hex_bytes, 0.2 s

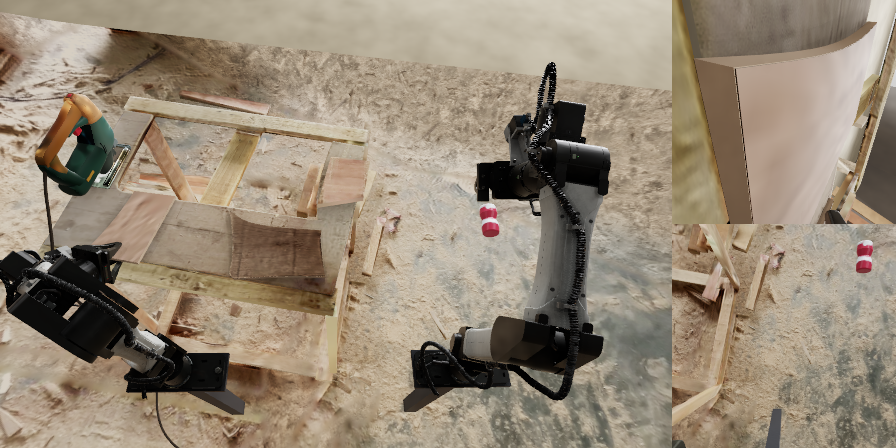R 328 645 459, 1 88 48, 100 -1 1, 94. L -496 866 420, 24 58 78, 9 -81 58, 36. Camera 1640, 1 87 50, 100 -1 0

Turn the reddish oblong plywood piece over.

8008008008008008000007FC7FE8027FB7F78089E7
